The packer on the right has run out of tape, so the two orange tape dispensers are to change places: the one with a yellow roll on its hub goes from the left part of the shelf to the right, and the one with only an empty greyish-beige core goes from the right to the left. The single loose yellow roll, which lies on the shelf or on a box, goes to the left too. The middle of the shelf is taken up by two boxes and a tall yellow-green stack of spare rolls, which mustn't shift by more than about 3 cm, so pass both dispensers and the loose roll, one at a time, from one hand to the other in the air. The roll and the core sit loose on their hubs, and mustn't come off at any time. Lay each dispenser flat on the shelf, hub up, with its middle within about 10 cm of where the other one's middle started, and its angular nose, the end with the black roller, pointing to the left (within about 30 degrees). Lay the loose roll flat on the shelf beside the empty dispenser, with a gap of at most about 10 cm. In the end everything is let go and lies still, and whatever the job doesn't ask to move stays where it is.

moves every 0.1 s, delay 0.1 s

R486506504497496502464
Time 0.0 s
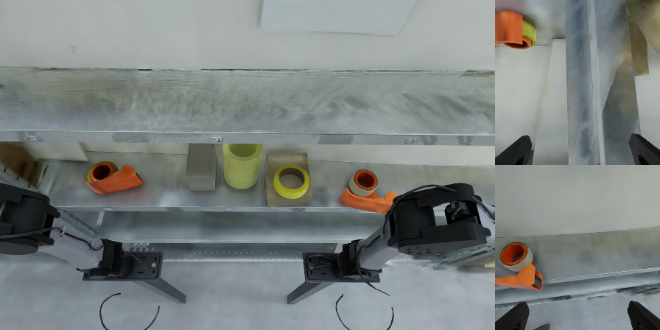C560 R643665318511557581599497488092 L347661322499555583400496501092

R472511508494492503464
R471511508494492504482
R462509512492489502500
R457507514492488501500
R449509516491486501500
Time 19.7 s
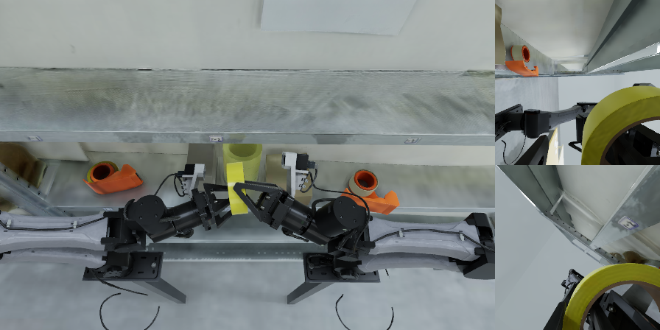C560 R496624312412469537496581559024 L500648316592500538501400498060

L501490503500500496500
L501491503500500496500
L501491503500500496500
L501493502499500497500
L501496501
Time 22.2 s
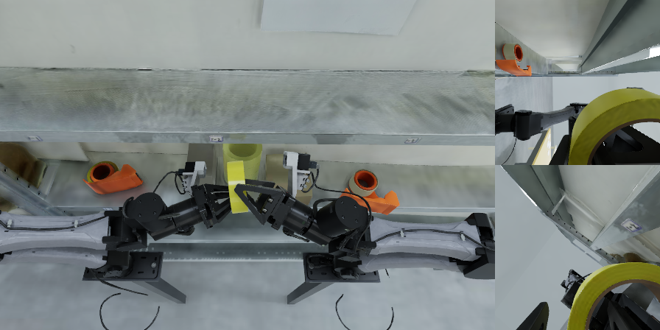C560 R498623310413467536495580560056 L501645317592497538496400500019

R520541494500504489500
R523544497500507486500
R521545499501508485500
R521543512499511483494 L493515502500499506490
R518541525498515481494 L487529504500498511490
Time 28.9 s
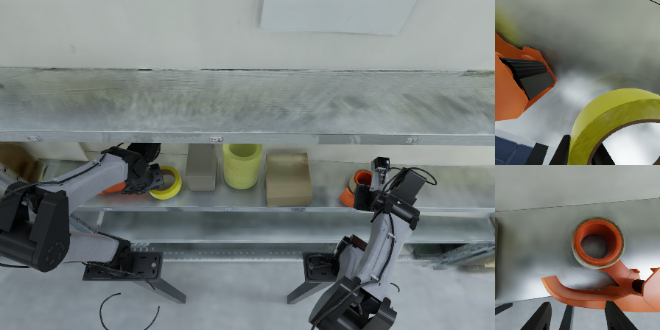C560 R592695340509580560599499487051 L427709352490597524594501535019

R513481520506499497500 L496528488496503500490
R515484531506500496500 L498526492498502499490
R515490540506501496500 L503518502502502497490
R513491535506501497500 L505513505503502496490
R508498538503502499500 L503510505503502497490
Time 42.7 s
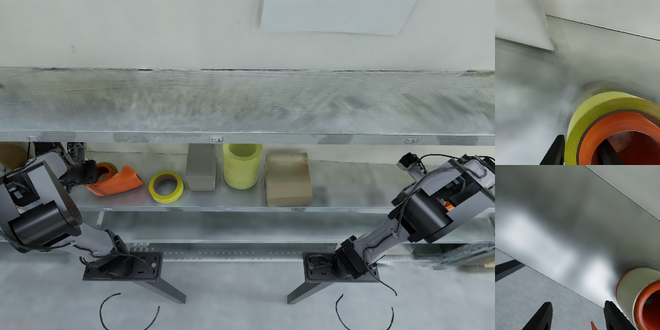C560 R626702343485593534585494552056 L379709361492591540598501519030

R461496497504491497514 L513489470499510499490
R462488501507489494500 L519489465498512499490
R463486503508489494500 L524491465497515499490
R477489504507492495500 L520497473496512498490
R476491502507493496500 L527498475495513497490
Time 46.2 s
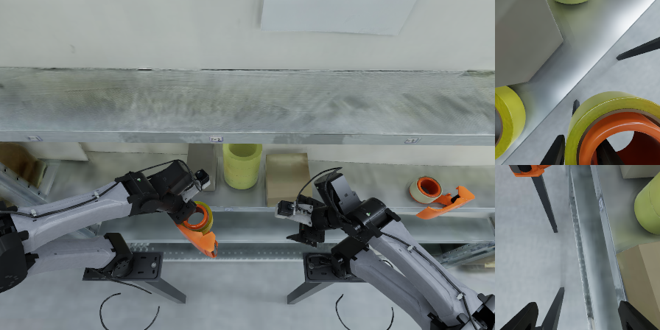C560 R532693315442580514513492599075 L463702330527593524567500426030

R480485506507503507500 L539495507506508498490
R477484505506503507500 L539495504505510497490
R472483501505502508500 L541496498505513497490
R469483498504500508500 L543498495504515498490
R465479496503500509500 L535500491503515499490
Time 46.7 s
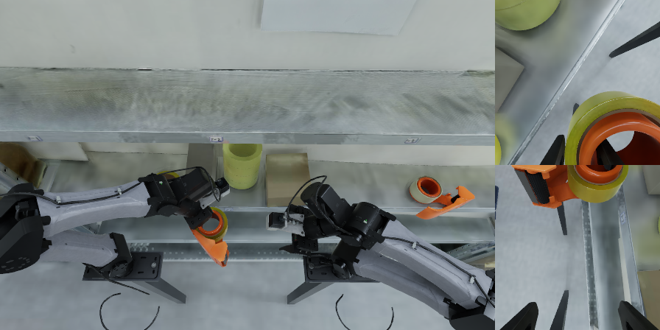C560 R525693306440580506503495600075 L476704326530593519554500416030

R460474496503501511500 L525502490501513500490
R455468493504500513500 L519503488500513500490
R452468492504500514500 L516502492500510500490
R452469494503501514500 L514500498501507499490
R455473495503502514500 L513498502502504499490
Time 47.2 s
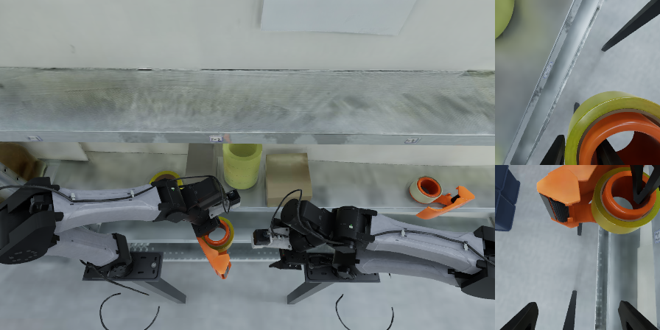C560 R516693296442581494491501600075 L481706321531594514542499409030

R458474498503502514500 L512498503502503499490
R462472502503503515500 L512498503502503499490
R463471504504503515500 L512498504502503499490
R464471505504503515500 L511497504502502499490
R465473504504502514500 L508497503
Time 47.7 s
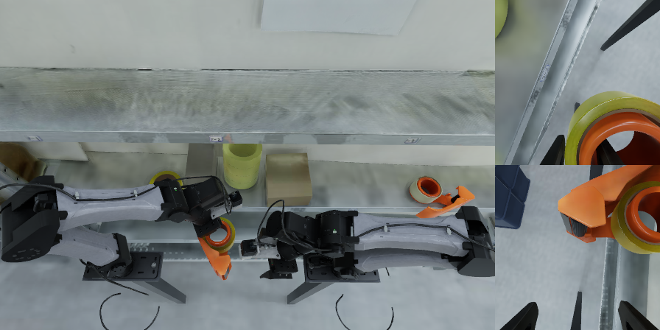C560 R511695290444582489486504599075 L482706321531594513540499408030

R467474505504502514500 L505498502
R467474505504502514500
R467474505503502514500
R467474505503502514500
R469473505503502514500
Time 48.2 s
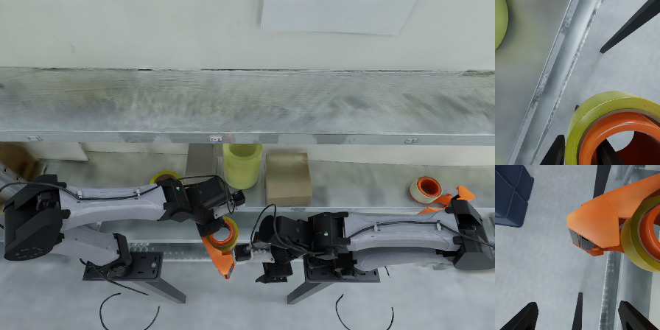C560 R508696288445582486483505598075 L484706321533594513539500408030

R471472506504503514500
R473472508504503514500
R473472509504504514500
R474473509504504514500
R474473510504504513500
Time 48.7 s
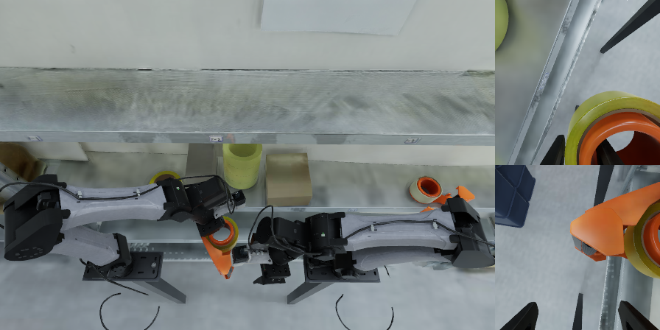C560 R506696287444582486482505598075 L484705321533594513539500408030

R477476508503503512500
R483482506502502509500
R490491504501502506500
R495496503501501503500
R498498502
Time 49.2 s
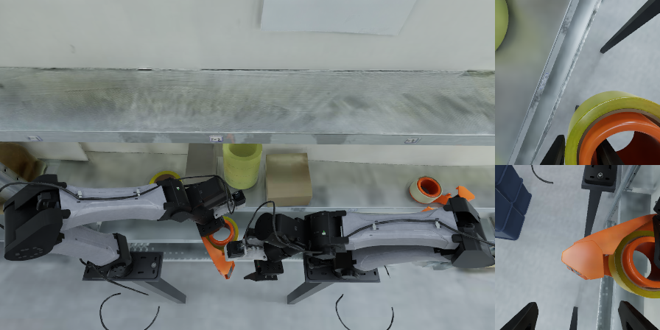C560 R500690289436576490484500599075 L484705321533594513539500408030

hold
hold
hold
R493505502502501499500
R486509504503503498500
R482519504503503497500
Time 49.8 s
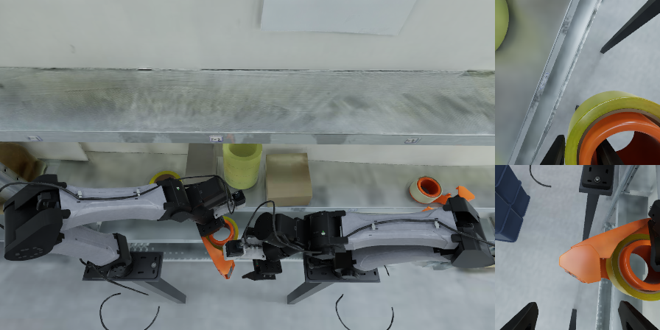C560 R499690290436576491485499599075 L484705321533594514539500408030

R482522501502502497500
R484521499
R488520499501501499500
R493514498
R495514497
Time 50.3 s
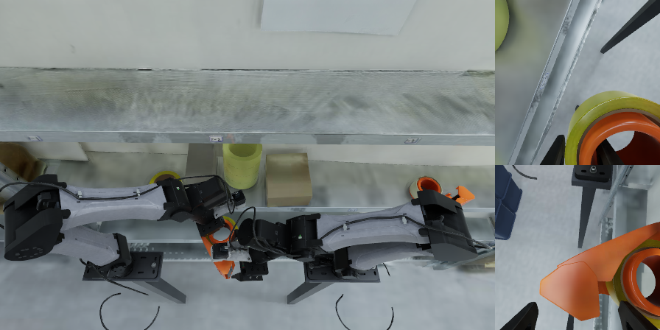C560 R493697291438579494487497599075 L484705321533594514539500408030

R496514495499499499500
R497515495
R498515495
R500512494
R500510493498498499500
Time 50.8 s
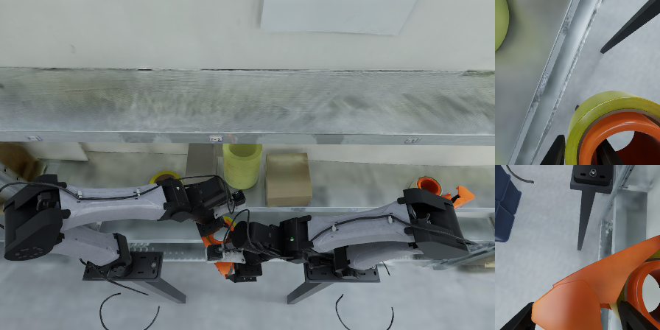C560 R489700291437578494487497599075 L484705321533594514539500408030

R499508493498498500500
R498507493497498500500
R500508493498498499500
R502508494498498498500
R503507494498498498500
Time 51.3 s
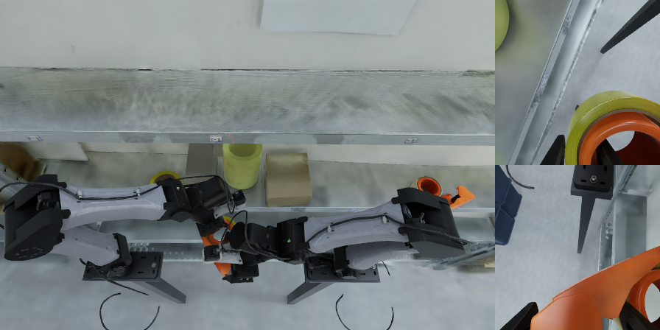C560 R487700290436576494487497599075 L484705321533594514539500408030

R504507494498498498500
R504507494498498498500
R504507494498498498500
R504507494498498497500
R504507495498498498500
R504505497
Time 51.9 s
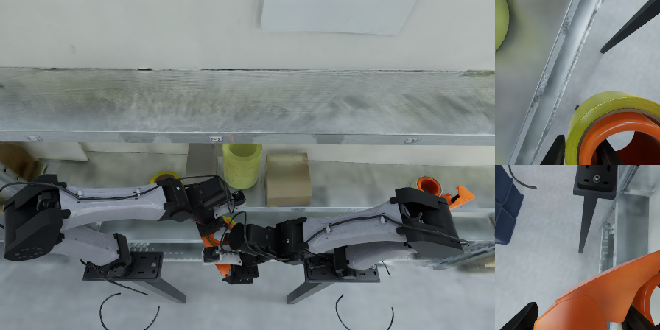C560 R487700289436577493486498599075 L484705321533594514539500408030

R504504498499500499460
R503502500500500499460
R501501500500500499460
R501500502501501500460
R501500502501501500460
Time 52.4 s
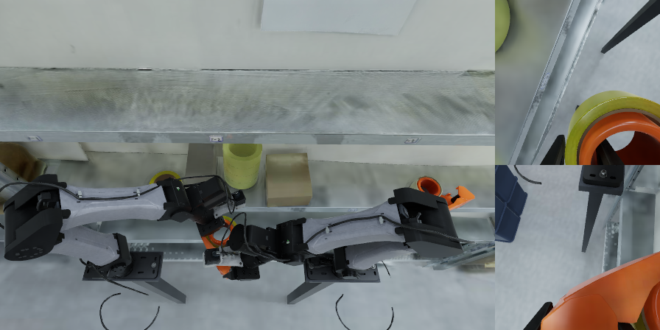C560 R488701288437577490485500599047 L484705321532594514539500408029

R501500502501501500460
R501500502
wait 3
L499500500500500500527
L499500500500500500527
L499500500500500500524
R496494501
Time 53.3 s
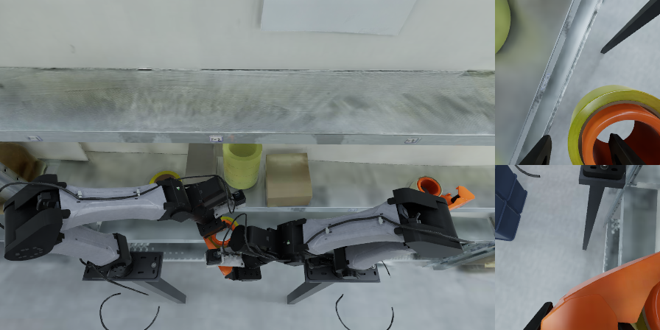C560 R489703288439579490486501599047 L484705322533593514539500408055

R493491501501499503490 L498501500
R493491501501499503490
R493491501501499503490 L492489497499500501500
R493492501501499503490 L485477493499500502500
R493492501501499503490 L482463493500500499500
R494493501501499503490 L481455495501500496500
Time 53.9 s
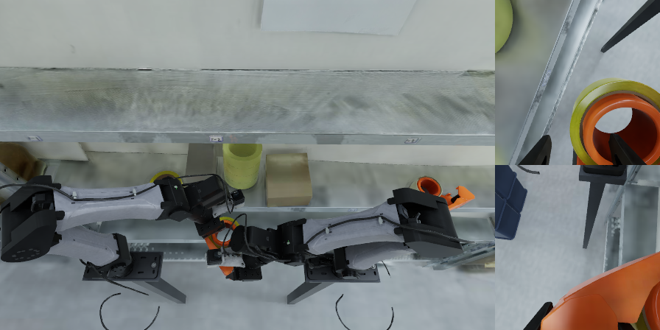C560 R489703288439579490486501599047 L483702321533593514539500408055

R496495501 L481465496
R509494506501501500490 L486483497501503494500
R522492510501503498490 L492497499503504490500
R533486514500504498490 L497500500504506486520
R541486518500506497490 L505496502506507483520
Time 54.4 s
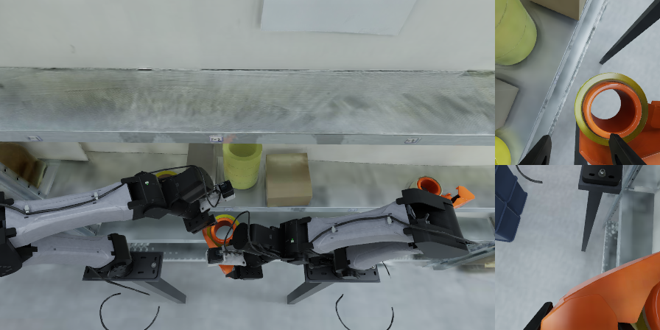C560 R490698289436577491486499599047 L479690321543589518539500408060

R539497514500505494490 L512491504506507484511
R539498512499505493490 L512492502505506486500
R538496512498506493490 L511493502504506489500
R538489515498508494490 L509494502504505489500
R528487512498506497490 L505498500503505493500
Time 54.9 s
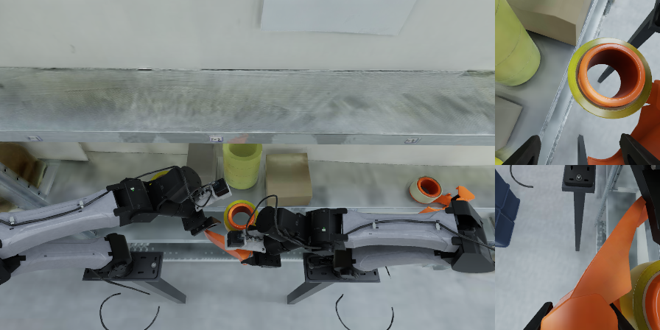C560 R501689296435576497494498600047 L483686323559578522535500406075

R525481515499509499490 L499506496501504498500
R523475520499513500490 L495513494499504502500
R526469525500516501490 L492517493498503504500
R518471523501515503490 L488521491496503506500
R517470527502518504490 L484527489495503509500
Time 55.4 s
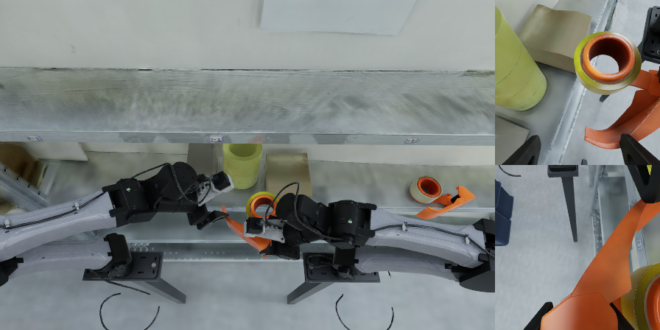C560 R513683301438578503505500600047 L487680325568569525533502406075

R520475526501520502490 L489518492496502506500
R524489522498519498490
R529495522497522496490 L505494503501500497500
R531496523497524496490 L505493503501500497500
R533497526497526497490 L505493503502500497500
